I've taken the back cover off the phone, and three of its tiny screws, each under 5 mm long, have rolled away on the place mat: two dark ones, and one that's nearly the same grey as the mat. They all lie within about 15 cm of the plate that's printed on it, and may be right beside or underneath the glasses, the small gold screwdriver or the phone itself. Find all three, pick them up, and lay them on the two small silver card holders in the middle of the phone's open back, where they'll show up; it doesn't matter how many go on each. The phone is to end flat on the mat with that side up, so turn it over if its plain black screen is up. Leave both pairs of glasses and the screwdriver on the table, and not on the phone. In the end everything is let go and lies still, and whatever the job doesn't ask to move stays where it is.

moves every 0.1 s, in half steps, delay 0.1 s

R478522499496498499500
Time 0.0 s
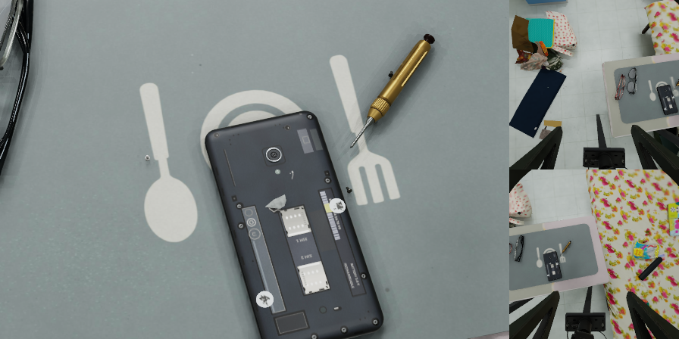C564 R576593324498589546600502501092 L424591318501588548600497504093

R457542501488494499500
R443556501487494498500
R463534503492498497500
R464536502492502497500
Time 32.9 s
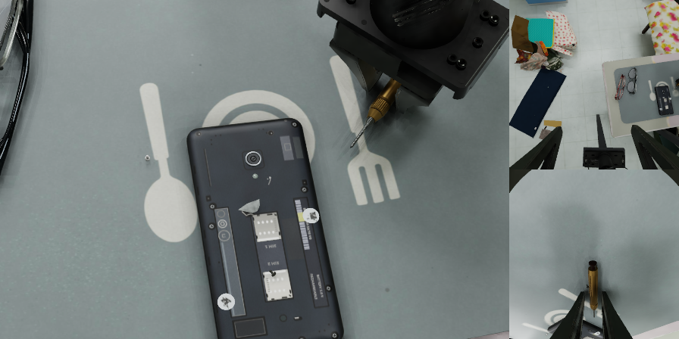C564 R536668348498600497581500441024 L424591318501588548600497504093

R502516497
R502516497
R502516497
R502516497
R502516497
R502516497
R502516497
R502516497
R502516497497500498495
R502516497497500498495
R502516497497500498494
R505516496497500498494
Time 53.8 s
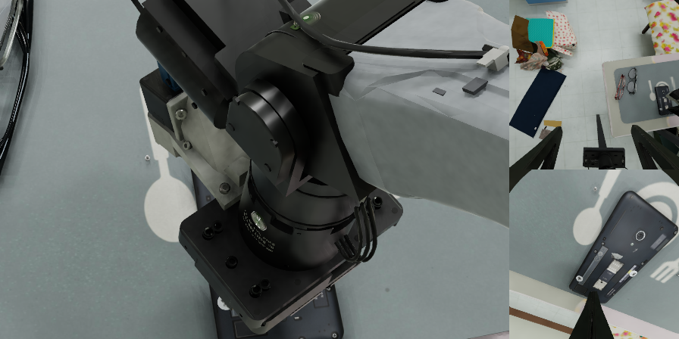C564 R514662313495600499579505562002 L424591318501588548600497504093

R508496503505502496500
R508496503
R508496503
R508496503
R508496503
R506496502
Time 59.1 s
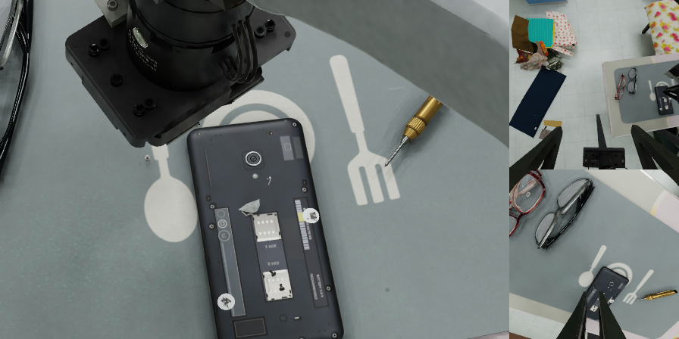C564 R498650336492599511579500561017 L424591318501588548600497504093

R478536516488496496500
R486534510490496497500
R491526506493496500500
R492520504493496500500
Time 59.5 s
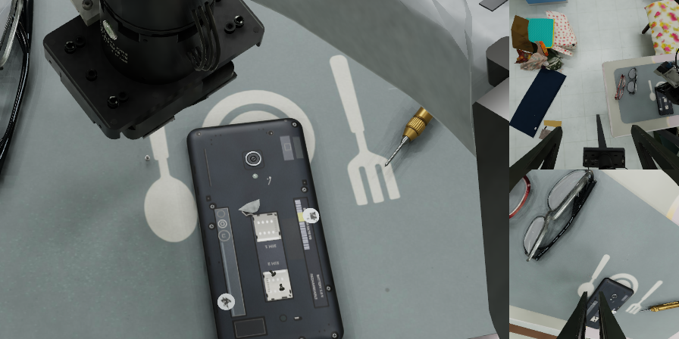C564 R496657338496600505579500561017 L424591318501588548600497504093

R493518503493496500500
R493520503493496500500
R493518503494496501500
R493518503494496501500
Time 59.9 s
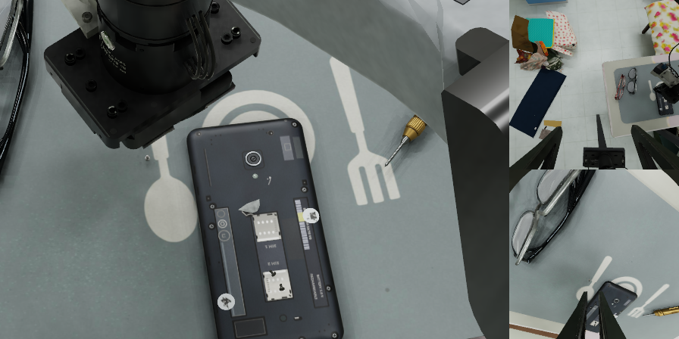C564 R497660337498600503579500561017 L424591318501588548600497504093

R493518503494496501500
R493514503494496501500
R493510503494496501500
R492504504495496504500
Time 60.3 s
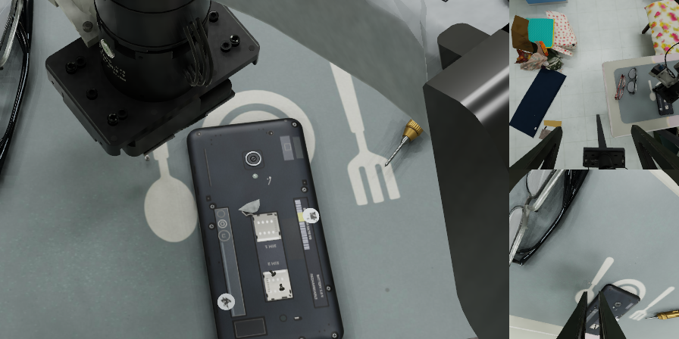C564 R497662337499600502579500561017 L424591318501588548600497504093

R489502505497496505500
R489500505497496505500
R491500506
R491500506
R491500506
R491500506
R491500506
R494502505
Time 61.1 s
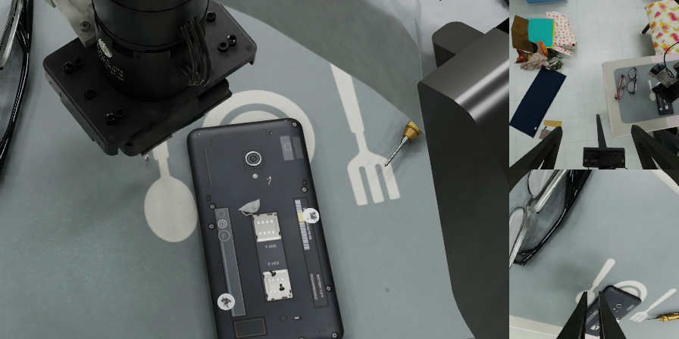C564 R496662337499600501579500561017 L424591318501588548600497504093

R495502504
R497502505
R497500505
R497500505
R495500504
R496502502
R498502503
R498502503
R498502503
R498502503
R498502503
R496502502
R496500502
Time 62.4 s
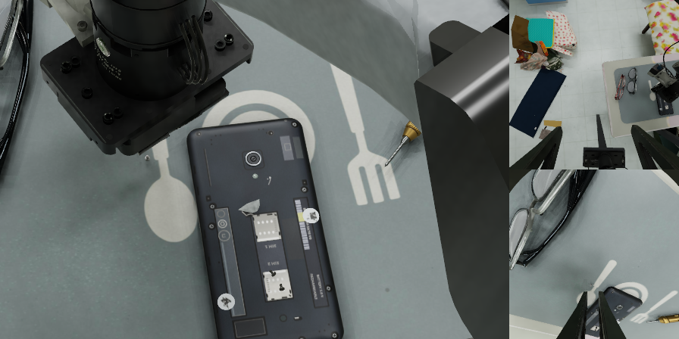C564 R496662337498600501579501562017 L424591318501588548600497504093

hold
R500512497496500499500
R500522493491500499500
R500520493491500499500
R501520496494500498500
R500516497496500499500
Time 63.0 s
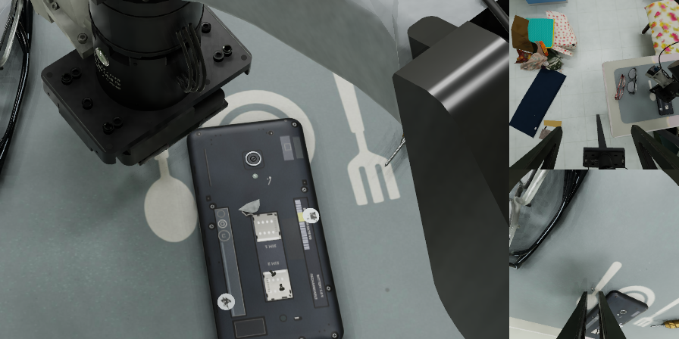C564 R496665336499600497579502562017 L424591318501588548600497504093

R500516500496500499500
R500514500
R500514500497500498500
R501514498
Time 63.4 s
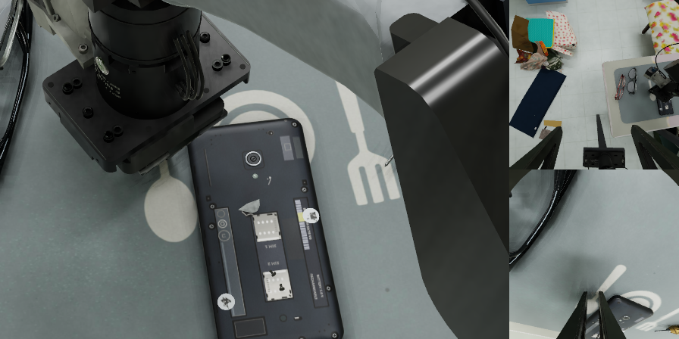C564 R496667335500600495579503562017 L424591318501588548600497504093

R501520498497500498500
R505524496495500497500
R505524496495500497500
R505524496495500497500
R505522496495500497500
R505524496495500497500
R505522496495500497500
R505524496495500497500
R503524495
R503524495495500497500
R506524495495500497495
R505524496495500497495
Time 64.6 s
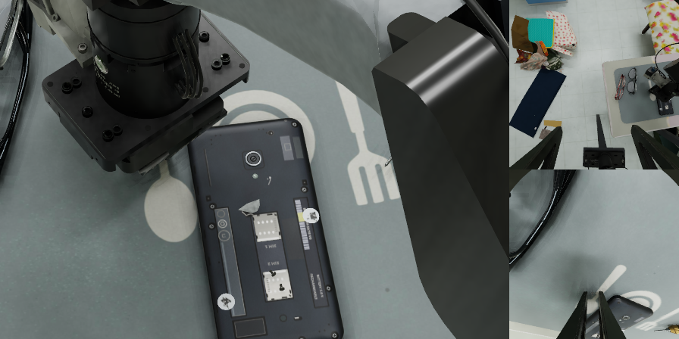C564 R496667335501600495579502562016 L424591318501588548600497504093

R505524493494500498495
R505524493494500498495
R505524493494500498495
R505524493494500498495
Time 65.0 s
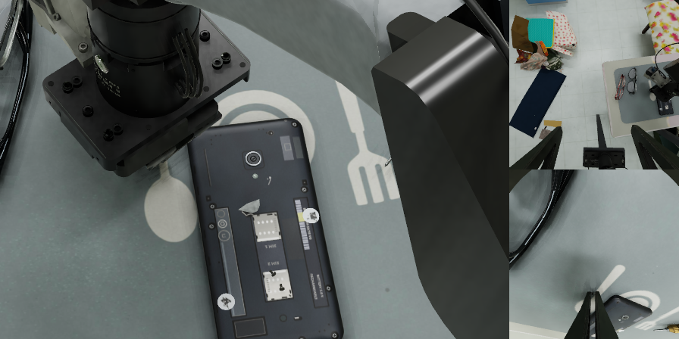C564 R496667336501600495579502562006 L424591318501588548600497504093

R503524492494500498500
R503524492494500498500
R503522492494500498500
R503522492494500498500
R503522492494500498500
R503522492494500498500
R503522492494500498500
R503522492494500498500
R503522492494500498500
R503522492494500498500
R503522492494500498500
R501522491494500498500
R497484498502498504500
R493446503509500511500
R491410509517500517500
R488372513525500523500
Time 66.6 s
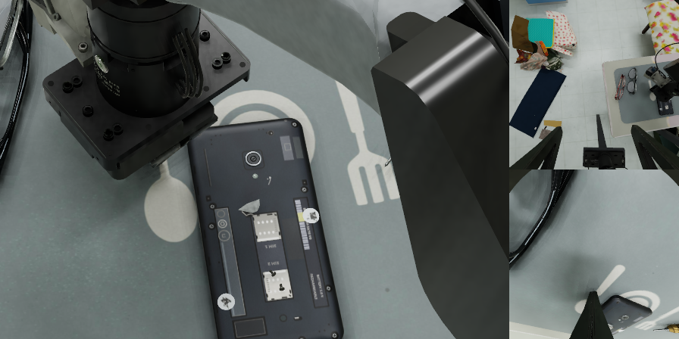C564 R496667336501600495579502562002 L424591318501588548600497504093

R510370500527502524500
R537392482525504520500
R561436463516506512500
R577468457510510507500
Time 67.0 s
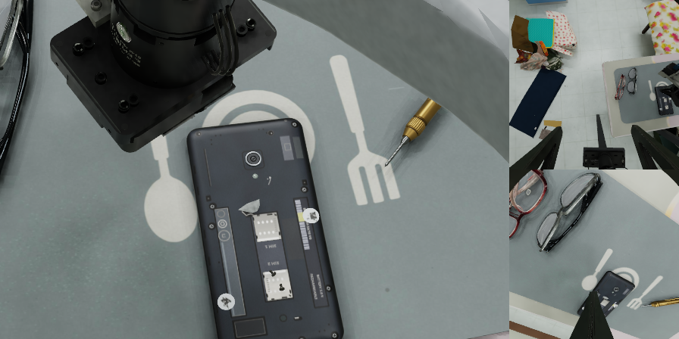C564 R498652334491599507579503562002 L424591318501588548600497504093

R580482457509510504500
R557480472508508503500
R541492480504506501500
R535506486501506498500
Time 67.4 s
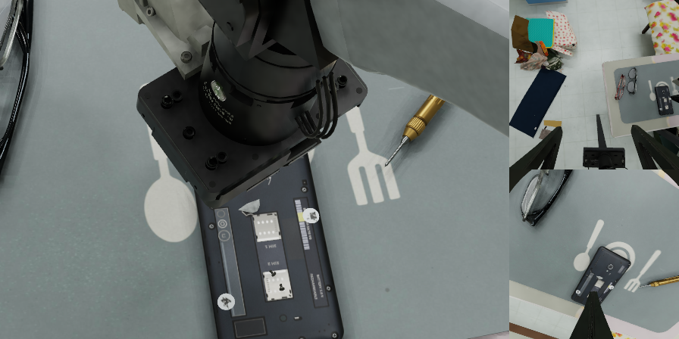C564 R508652327490599508581503559002 L424591318501588548600497504093

R537518482498506496500
R527504493
R517502497503504500500
R513504499501502498500
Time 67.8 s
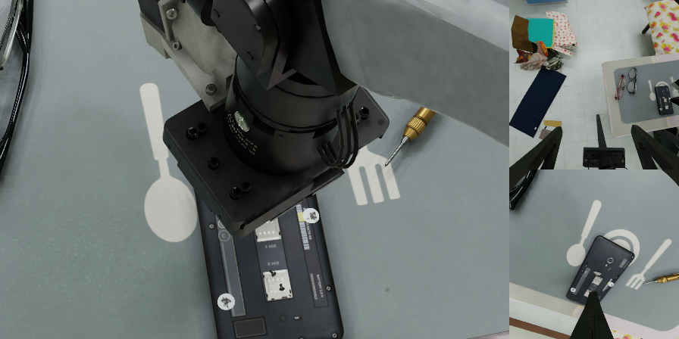C564 R512656324493600504582503558002 L424591318501588548600497504093

R513510499500502497500
R513514499498502496500
R514520498496502495500
R514522498496502495500
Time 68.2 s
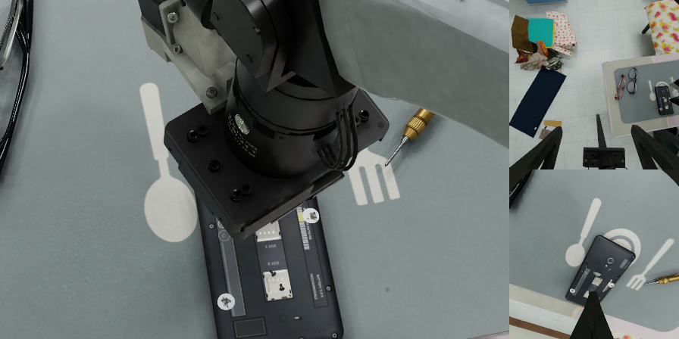C564 R512657324494600503582503558002 L424591318501588548600497504093

R514520498496502495500
R514520498496502495500
R513514499
R512508501
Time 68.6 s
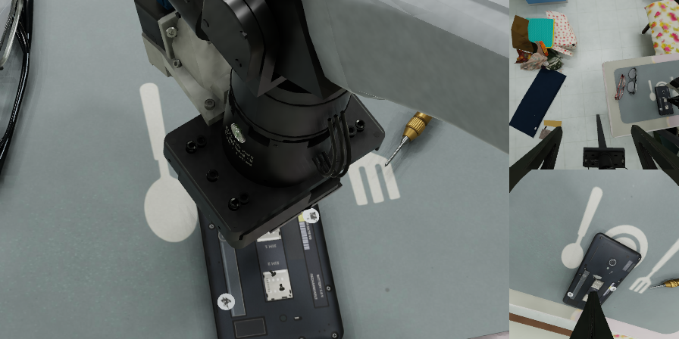C564 R512660324496600500582503558002 L424591318501588548600497504093

R510502503
R510500503
R510500503
R510500503
R510500503
R510500503
R509500501
R507502500
